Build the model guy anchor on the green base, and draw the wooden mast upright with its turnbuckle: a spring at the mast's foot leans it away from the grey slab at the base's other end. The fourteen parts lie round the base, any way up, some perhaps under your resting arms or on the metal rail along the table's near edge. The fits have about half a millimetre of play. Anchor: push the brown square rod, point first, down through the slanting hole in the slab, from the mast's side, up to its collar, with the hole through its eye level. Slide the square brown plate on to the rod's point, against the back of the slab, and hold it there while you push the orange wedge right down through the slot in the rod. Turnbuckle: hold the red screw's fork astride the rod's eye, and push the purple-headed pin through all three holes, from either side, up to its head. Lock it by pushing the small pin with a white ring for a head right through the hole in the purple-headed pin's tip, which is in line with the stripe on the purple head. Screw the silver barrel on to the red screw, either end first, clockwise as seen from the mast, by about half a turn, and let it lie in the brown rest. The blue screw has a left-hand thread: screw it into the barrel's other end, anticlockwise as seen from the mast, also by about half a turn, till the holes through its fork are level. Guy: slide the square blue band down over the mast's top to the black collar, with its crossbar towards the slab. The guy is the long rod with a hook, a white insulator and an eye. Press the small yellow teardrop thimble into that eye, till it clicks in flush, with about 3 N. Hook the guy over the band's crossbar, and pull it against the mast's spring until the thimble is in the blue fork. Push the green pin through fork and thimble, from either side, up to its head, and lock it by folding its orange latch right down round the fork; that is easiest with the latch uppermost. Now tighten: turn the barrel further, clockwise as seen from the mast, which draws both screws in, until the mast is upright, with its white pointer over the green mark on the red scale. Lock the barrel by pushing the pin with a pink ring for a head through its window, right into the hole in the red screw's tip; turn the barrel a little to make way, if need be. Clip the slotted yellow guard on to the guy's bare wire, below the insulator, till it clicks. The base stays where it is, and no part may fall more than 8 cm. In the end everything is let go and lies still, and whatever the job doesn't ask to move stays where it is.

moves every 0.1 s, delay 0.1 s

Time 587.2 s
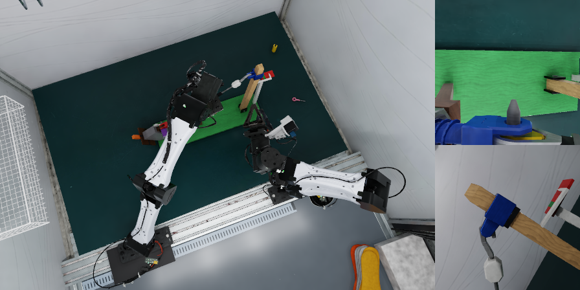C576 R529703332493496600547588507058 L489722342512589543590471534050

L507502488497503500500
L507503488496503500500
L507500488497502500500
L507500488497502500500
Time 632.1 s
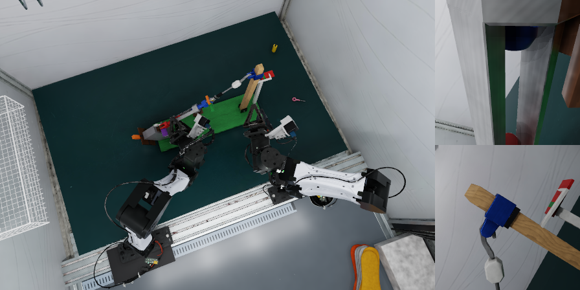C576 R529703332493496600547588507058 L458739334454509588540591512028

L502503499477512491490
L502503498476512491490
L502503498476512491490
L503503497475513491490
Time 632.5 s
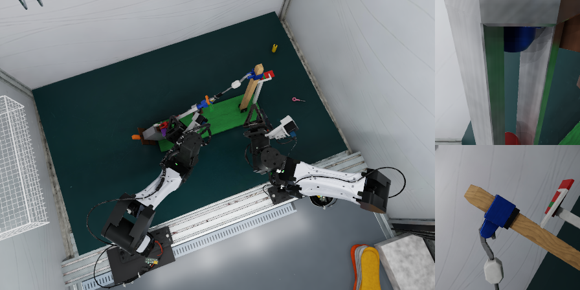C576 R529703332493496600547588507058 L457739334465532588548587488028

L503503497475514491490
L503503497475514492490
L503503497475515493490
L503503496476515493490
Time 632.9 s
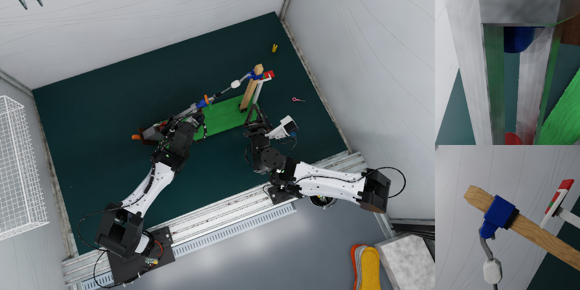C576 R529703332493496600547588507058 L457739335477555581555576464028

L504503496477516494490
L504503497478515494490
L503502497478514493490
L504502496478513492490
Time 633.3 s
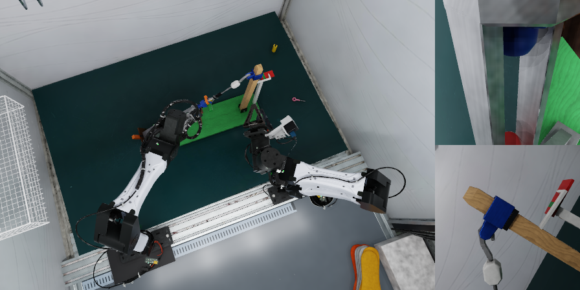C576 R529703332493496600547588507058 L457740334493574567553559440028

L504502496479513492490
L504502496479513492490
L504501496479514492490
L504501496479514492490
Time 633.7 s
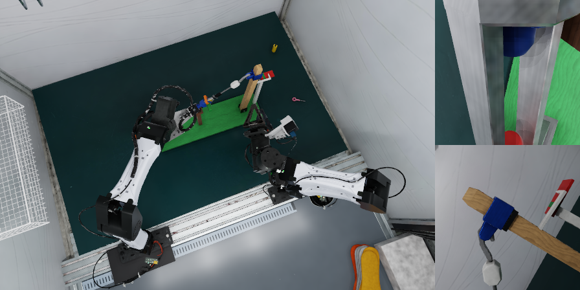C576 R529703332493496600547588507058 L457740334506588547551538423028

L504501495480514493490
L504501495480515493490
L504501495480515493490
L504501496487512496490
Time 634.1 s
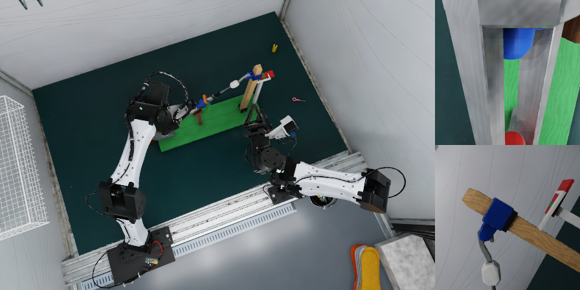C576 R529703332493496600547588507058 L457740334519595525545514412028

L504501496494509498490
L503501497499507500490
L502501498500505500490
L503501498500504500537
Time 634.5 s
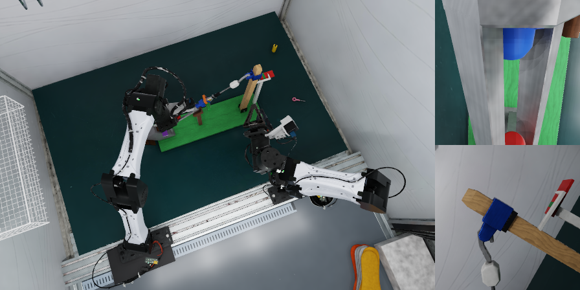C576 R529703332493496600547588507058 L457740334523596516540506409028

L503501498499504500537
L503501498499503500530
L503501497
L503501496
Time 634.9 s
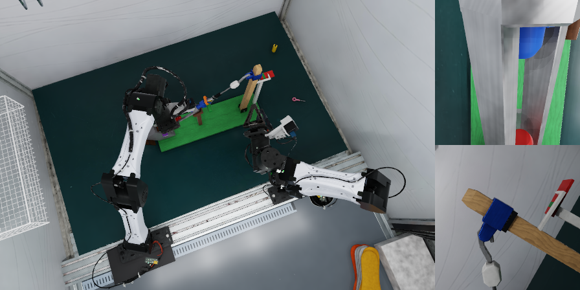C576 R529703332493496600547588507058 L457740335523596516538506408063

L503501496
L503501496
L503498496506498503500
L504496495513495505500
L501492495520491507500
L502479501527489508500
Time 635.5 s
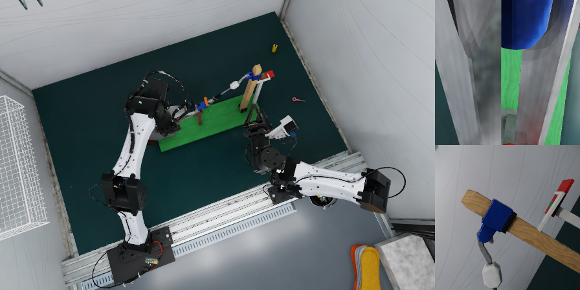C576 R529703332493496600547588507058 L457743332520596519540509409063

L502477506530487508500
L500479511531485508500
L497480512531484508500
L498480511532484507500
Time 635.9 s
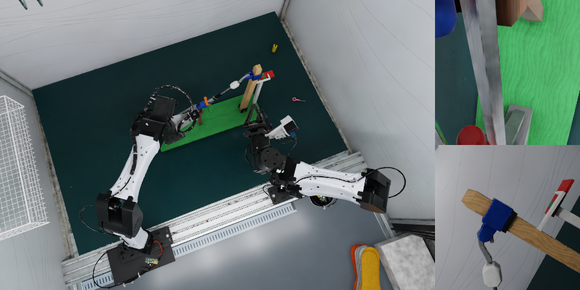C576 R529703332493496600547588507058 L458742330508591541545533417063

L498480509532484507500
L498479508532484507500
L499479507532485506500
L499480506532485506500
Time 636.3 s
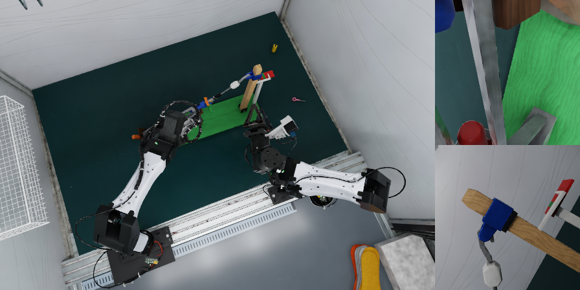C576 R529703332493496600547588507058 L458742330493577563549557434063

L499480506532485505500
L499480505532485505500
L499481505532485504500
L499481504532485504500
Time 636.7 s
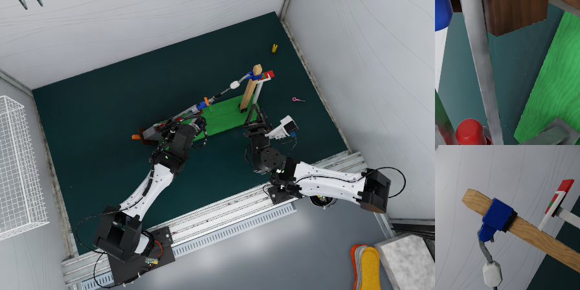C576 R529703332493496600547588507058 L458743330479558579548576457063

L498482506532485504500
L496484507532484505500
L493486507532484506500
L493485506532484506500
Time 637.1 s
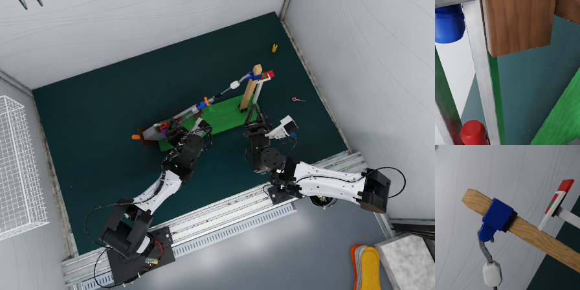C576 R529703332493496600547588507058 L460743331467534588546587483063

L492484505529486505500
L492483503527487504500
L493483500522490503500
L494484498518492501500
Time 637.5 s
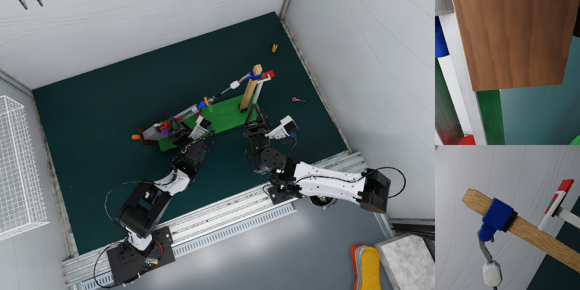C576 R529703332493496600547588507058 L459743334455510589539592510063

L495484495513495500500
L496485495509496498500
L497486494507497498500
L498491494505498498500
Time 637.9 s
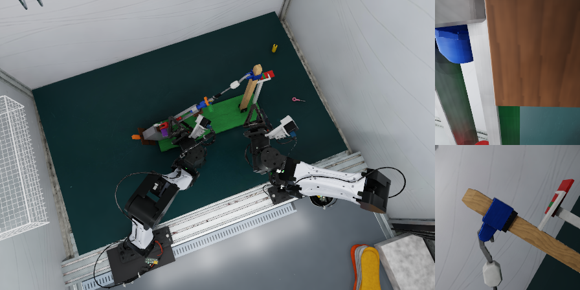C576 R529703332493496600547588507058 L458742335451500587536591520063

L498493495504498498500
L499495495503498498500
L499496495502499498500
L499496495502499499500
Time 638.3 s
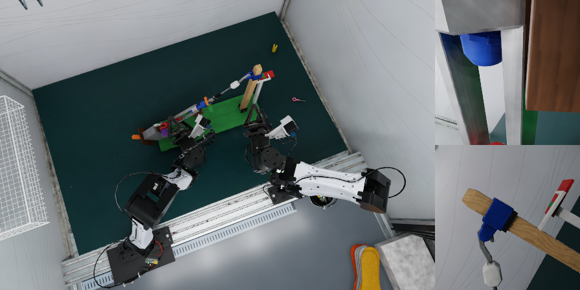C576 R529703332493496600547588507058 L458740335451499587536591522063

L499496495
L499496495502499498500
L499496495502499498500
L499496495502499498500
L499496495502499498500
L499496495503499498500
L499496495502499498500
L499496495502499498500
L499497496
L498497496
L498497496
L499497496
L498497496
L499497496
L499497496
L499497496
L498497496
L498497496
L499497496
L499496496
L499496497
L499496497
L499496497
L499496496503500498500
L501495495503500498500
L501495495503500498500
L501494497502500498500
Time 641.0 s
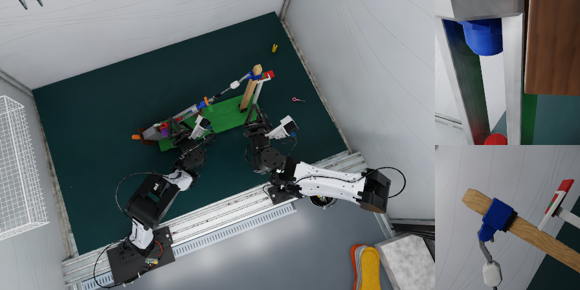C576 R529703332493496600547588507058 L458741334450498587536591522063

L499495498
L498495498
L498495498
L498495498
L498495498
L498495498
L499495498
L499494499
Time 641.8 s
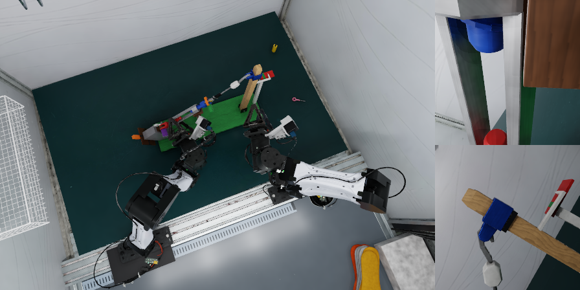C576 R529703332493496600547588507058 L458741333451498587537590523063

L499495499
L500497500
L500498500
hold
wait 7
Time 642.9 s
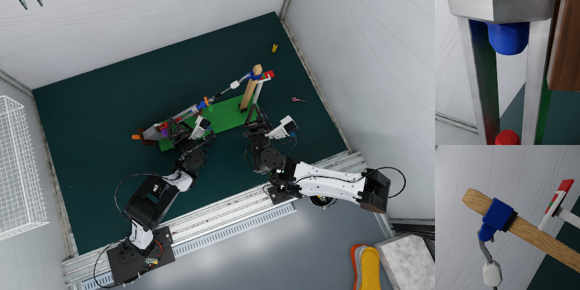C576 R529703332493496600547588507058 L458739333450498587537590524063

L500500500500500500460
L500500500500500500460
L500500500500500500460
L500500500500500500471
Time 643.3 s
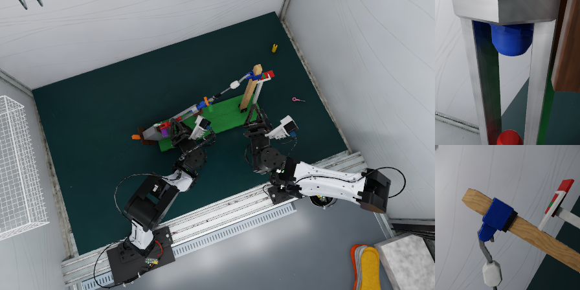C576 R529703332493496600547588507058 L458739333450498587538590524029

L500500500500500500471
L500500500500500500471
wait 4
L498500501494503498490
L497501501487506496490
L497502501481509494490
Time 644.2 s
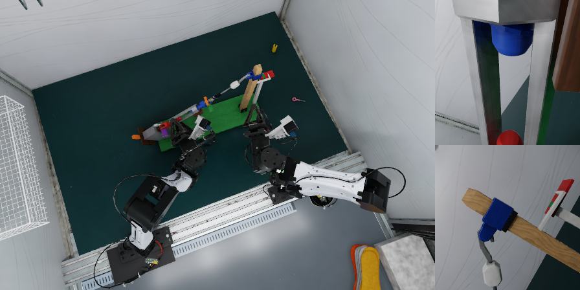C576 R529703332493496600547588507058 L458739333451500587538590521029

L500504502479511493490
L502506502477512492490
L502506503477511492490
L502507502476511492490
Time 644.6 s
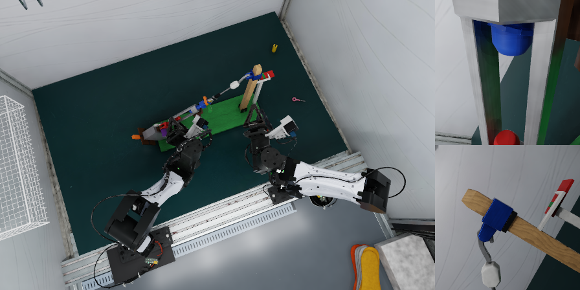C576 R529703332493496600547588507058 L457738333461521590546589499029

L502507501476512492490
L502506501476512492490
L502506500476512492490
L502505500476512492490
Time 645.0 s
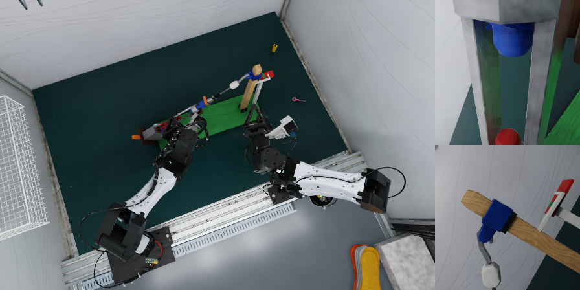C576 R529703332493496600547588507058 L457739333473544586551582474029

L502505499476512492490
L502505499476513493490
L502505498476514493490
L502505499476514493490
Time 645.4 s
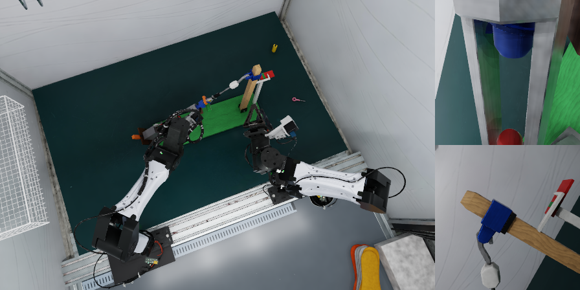C576 R529703332493496600547588507058 L457739333487564576554569451029

L503507499476514494490
L503507499476514494490
L503507498476514493490
L503507498476515493490
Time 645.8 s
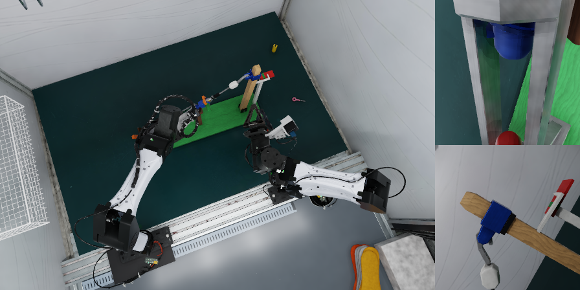C576 R529703332493496600547588507058 L457738334500580560552551432029

L503507497476515493490
L503506497476515492490
L503506496476514492490
L502505496476514491490
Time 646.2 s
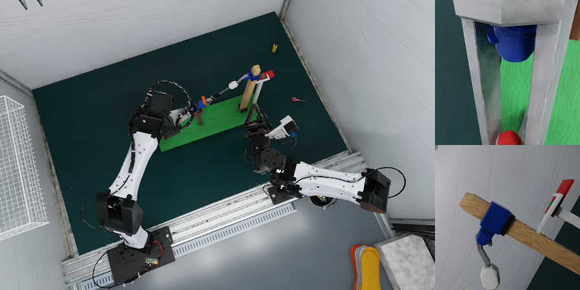C576 R529703332493496600547588507058 L457739334512591539546530416029

L502505496477514491490
L503505496483511493490
L503505497490507496490
L503505498495505498490
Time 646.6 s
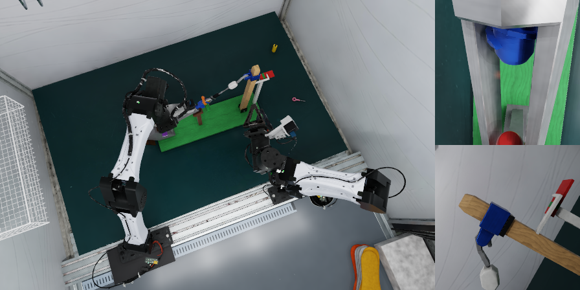C576 R529703332493496600547588507058 L457739334521596519539510408029

L502505498497504498490
L502505498497503498535
L502505498497503498535
L502505498497502498529
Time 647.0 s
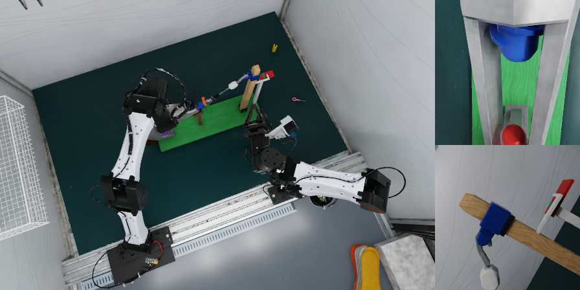C576 R529703333493496600547588507058 L457739334521596518538509408048

L502505498497502498500
L502505498497502498500
L502505498497502498500
L502505498497503498500
L503502498504500498500
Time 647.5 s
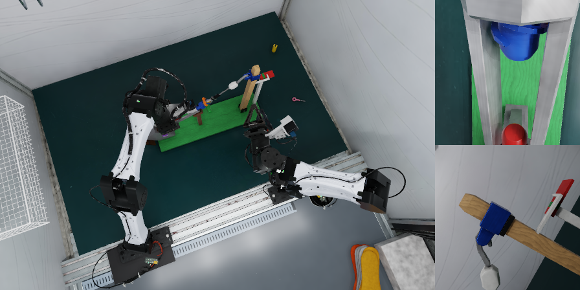C576 R529703333493496600547588507058 L457739334521596518538509408063

L503499498512496499500
L502496497519493499500
L501484503527491499500
L502478512532491499500
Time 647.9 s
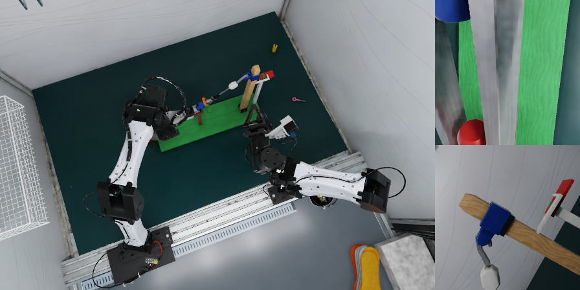C576 R529703333493496600547588507058 L456742329521595524541514410063

L503482515533491499500
L504488515532491499500
L502491516531491500500
L502490516532491500500
